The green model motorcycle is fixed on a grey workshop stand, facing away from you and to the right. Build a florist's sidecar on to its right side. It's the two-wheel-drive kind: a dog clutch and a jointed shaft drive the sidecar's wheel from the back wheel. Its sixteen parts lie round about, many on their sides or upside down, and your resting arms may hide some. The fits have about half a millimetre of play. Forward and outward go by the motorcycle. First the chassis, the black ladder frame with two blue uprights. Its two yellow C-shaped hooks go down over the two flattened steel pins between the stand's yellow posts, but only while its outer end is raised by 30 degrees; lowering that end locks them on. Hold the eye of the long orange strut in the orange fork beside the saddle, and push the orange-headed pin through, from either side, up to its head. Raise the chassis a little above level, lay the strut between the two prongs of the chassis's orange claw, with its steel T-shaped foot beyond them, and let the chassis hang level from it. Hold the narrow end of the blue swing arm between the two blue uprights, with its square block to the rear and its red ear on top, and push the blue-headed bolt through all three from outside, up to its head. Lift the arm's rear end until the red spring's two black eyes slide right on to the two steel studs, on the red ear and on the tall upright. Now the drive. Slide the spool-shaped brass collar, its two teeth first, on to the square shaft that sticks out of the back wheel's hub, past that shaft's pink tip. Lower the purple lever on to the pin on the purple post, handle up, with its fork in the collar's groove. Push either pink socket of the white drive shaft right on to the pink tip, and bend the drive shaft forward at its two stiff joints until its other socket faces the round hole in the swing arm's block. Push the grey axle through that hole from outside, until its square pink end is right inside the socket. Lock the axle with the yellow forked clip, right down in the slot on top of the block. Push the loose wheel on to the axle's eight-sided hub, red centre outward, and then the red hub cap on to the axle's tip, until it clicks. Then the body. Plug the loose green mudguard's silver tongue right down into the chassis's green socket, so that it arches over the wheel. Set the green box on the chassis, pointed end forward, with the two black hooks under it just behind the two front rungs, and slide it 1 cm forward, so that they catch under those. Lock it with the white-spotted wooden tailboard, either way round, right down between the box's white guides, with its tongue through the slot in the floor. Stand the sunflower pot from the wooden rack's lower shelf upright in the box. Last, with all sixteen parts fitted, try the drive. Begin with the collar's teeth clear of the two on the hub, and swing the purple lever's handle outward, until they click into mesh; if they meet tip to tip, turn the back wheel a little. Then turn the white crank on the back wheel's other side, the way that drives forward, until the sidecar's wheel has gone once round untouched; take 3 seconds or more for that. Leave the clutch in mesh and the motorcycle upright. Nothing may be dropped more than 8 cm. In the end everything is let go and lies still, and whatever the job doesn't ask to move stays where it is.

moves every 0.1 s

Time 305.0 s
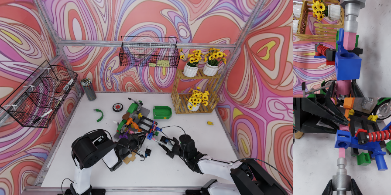C546 R524693336431548554547473584024 L502691350568516572497598481021

R495500502494498504490 L501497498500503498500
R493499505495498504490 L501497497500504497500
R492496507498499503490 L501498496500504497500
R492496507 L501499496500504497500
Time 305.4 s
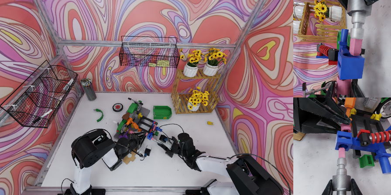C546 R522694337430549551546478586024 L502690351570514570498598482021

R491495506 L501500495500504497500
R490495507 L500502495499503498500
R488493507 L499504495499503499500
R489491507502500502490 L499505494498503499500
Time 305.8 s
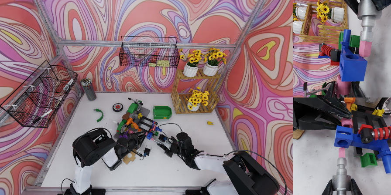C546 R522696338431552550547480586024 L502690351571512570500598482021

R487487508503499503490 L500506494498503500500
R489487507504500503490 L500506494
R490488507504500503490 L500506494
R489487508504500503490 L500506494
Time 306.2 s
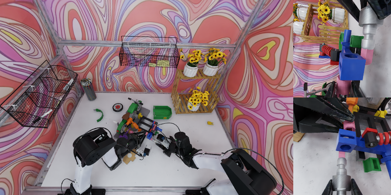C546 R520697338431552549546480586024 L502689351571511569501598483021

R489487508504500503490 L500506494
R489487508504500503490 L500506494
R491487507504500503490 L499506495
R493487507504500504490 L499505497
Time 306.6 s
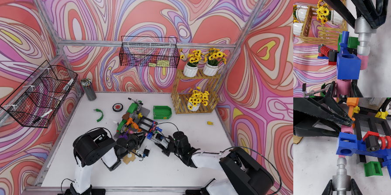C546 R518697339431553549546480586024 L502690350573512568501598481021

R494487506504500504490 L500503498
R494487506504499504490 L500502500
R494487506504499504490 L500502500
R494488506504499503490 L500502500
